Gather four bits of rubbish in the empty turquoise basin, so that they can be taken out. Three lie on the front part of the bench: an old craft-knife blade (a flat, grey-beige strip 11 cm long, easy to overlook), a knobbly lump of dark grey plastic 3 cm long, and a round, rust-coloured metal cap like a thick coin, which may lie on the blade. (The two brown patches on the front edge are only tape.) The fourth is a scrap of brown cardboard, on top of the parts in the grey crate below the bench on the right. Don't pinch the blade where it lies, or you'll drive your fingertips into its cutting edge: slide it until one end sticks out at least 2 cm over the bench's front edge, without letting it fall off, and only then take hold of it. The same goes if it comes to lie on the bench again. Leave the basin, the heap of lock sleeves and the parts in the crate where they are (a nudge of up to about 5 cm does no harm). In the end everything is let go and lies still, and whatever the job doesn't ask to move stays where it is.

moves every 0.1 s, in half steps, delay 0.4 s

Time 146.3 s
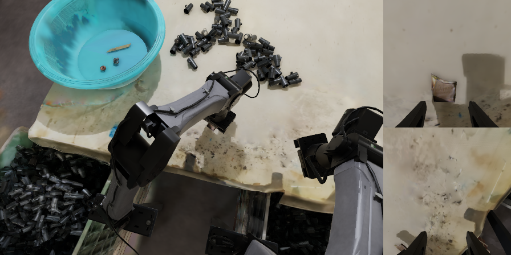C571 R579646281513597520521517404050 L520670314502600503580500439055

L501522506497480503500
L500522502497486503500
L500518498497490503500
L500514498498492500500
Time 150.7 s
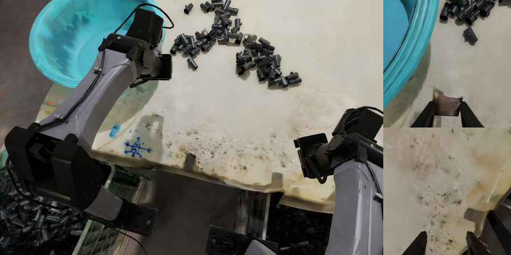C571 R579646281513597520521517404050 L476636346513588545599489493033

L502508500
L500510498
L500510498
L500510498
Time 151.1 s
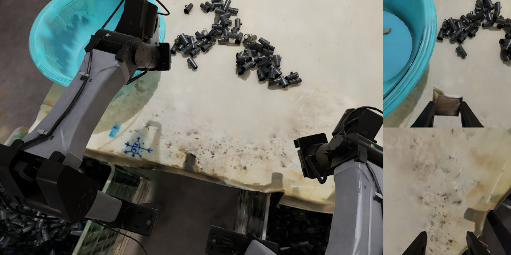C571 R579646281513597520521517404050 L477626349516581556599486492033

L500510498
L500510498
L500510498
L500510498
L500510498
L478510520502494500500
L457510541508488498500
L459510541506488499500
L448514550508486498500
L445520554508486498500
L437516563510484498500
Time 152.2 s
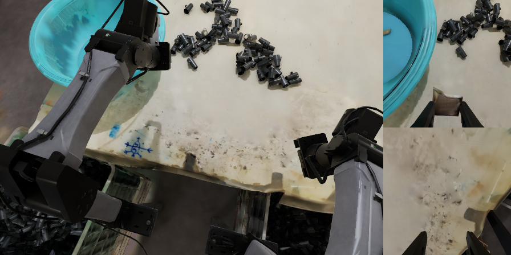C571 R579646281513597520521517404050 L476625350516581557599486492033

L429520565510482500500
L429520565510482500500
L434518566510484500500
L434526566508484500500
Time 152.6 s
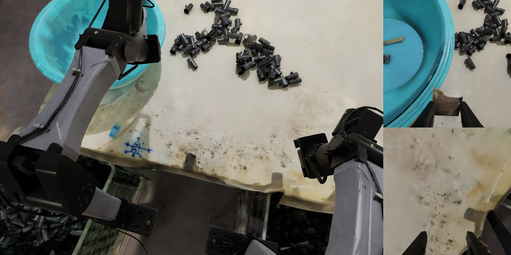C571 R579646281513597520521517404050 L467625356512577562599485500033

L436532567504486501500
L440532568504486499500
L448542566498490500500
L455552560494492499500
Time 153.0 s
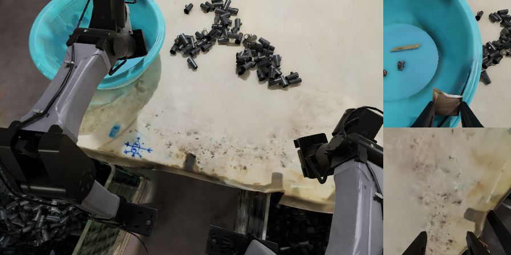C571 R579646281513597520521517404050 L456629364506575565598484509033

L462560555490492500500
L468572547485494499500
L469576543482494500500
L470582538480494501500
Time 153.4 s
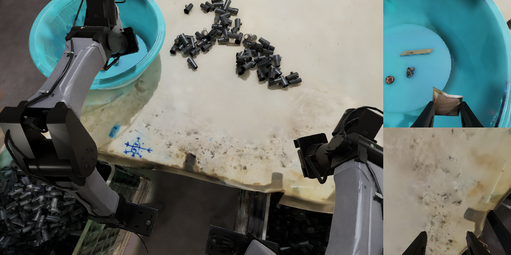C571 R579646281513597520521517404050 L446636373501576565597484517033

L469588532475494500500
L469596526471494499500
L469590518471494499500
L475588506471496501500
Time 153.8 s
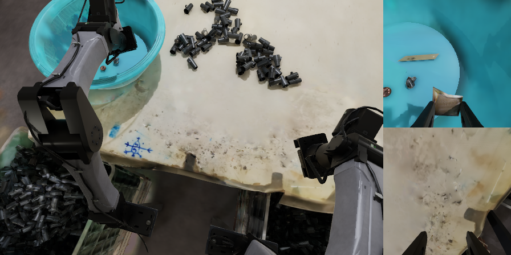C571 R579646281513597520521517404050 L442646382499579561597485521033

L480586495471496501500
L487578489473498500500
L490574484475498500500
L491562480477498499500
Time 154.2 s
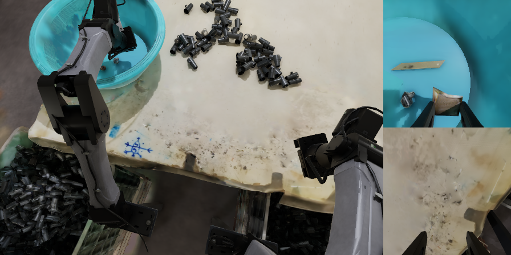C571 R579646281513597520521517404050 L438657389498583555596486524033

L491550480482498500500
L489540482484498500500
L489538482485498499500
L491536482485498499520
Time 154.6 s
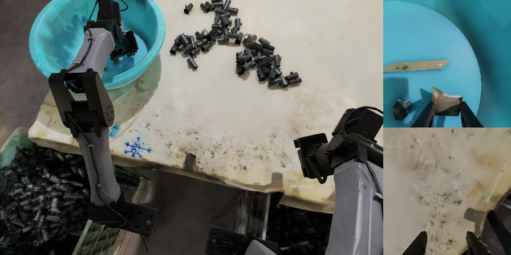C571 R579646281513597520521517404050 L437665390498587549596488526033

L491536482486498501520
L491534482486498501513
L491534482486498501500
L494534483485500499500
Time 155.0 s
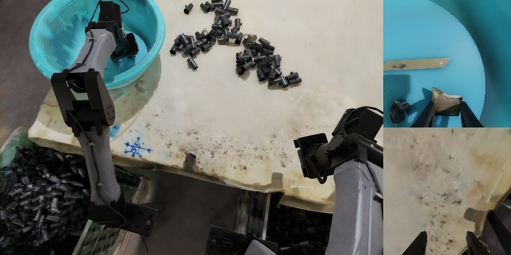C571 R579646281513597520521517404050 L437667390498588548596488526036

L494534483485500499500
L493498481492500500500
L495456481502500501500
L502408467511500502500
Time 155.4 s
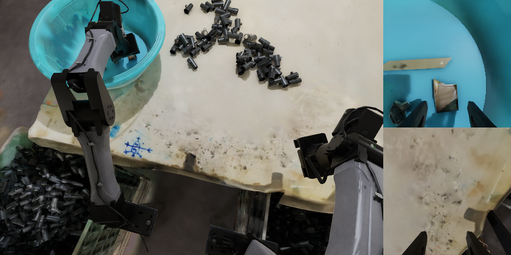C571 R579646281513597520521517404050 L437668390498588548596488526052

L508370447519502502500
L513334435525502502500
L511350469529502501500
L514352472533504502500
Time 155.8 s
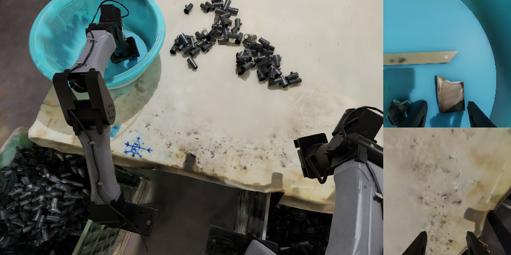C571 R579646281513597520521517404050 L436671387498590543596490527052

L515370459529504501540
L520374431525504500540
L520352431529504501521
L522338431533504500500
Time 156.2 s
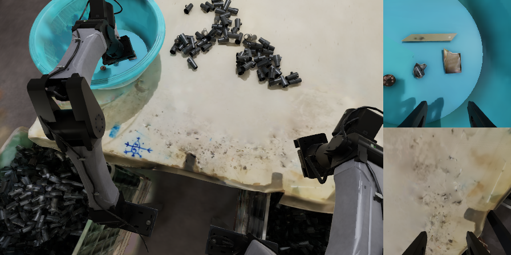C571 R579646281513597520521517404050 L436655377497589546596489527052

L524360439529506501500
L526392444521506501500
L523440459511504502500
L520472472
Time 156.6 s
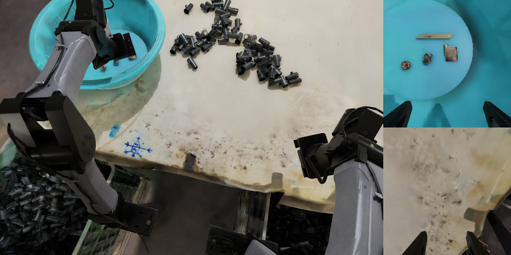C571 R579646281513597520521517404050 L437640367497585552596488526091

L516486480
L514484482
L513482485
L513482486
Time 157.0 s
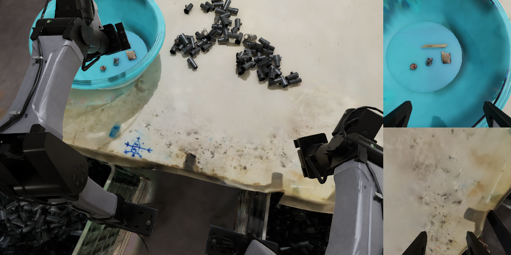C571 R579646281513597520521517404050 L438625361497579561596485524091

L512480489506502499500
L506478492506502499500
L501482498
L500494502
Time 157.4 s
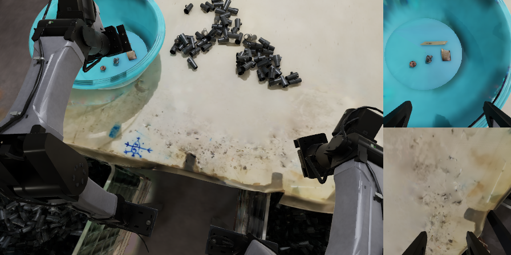C571 R579646281513597520521517404050 L439626360497580560596486523091

hold
hold
hold
hold
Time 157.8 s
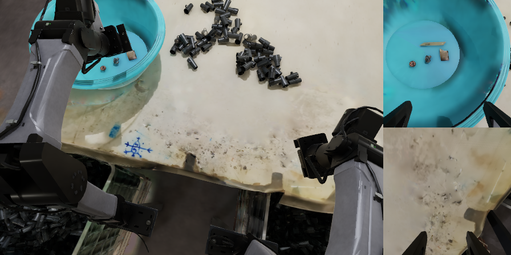C571 R579646281513597520521517404050 L440623358498579562596485522091

hold
hold
hold
hold
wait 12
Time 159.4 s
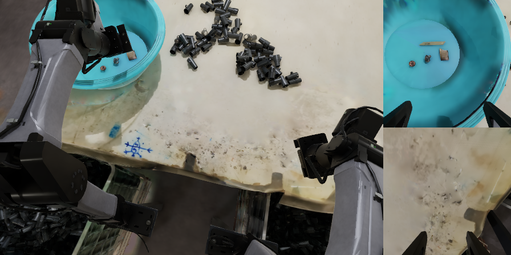C571 R579646281513597520521517404050 L440623358498579561596485522091

done
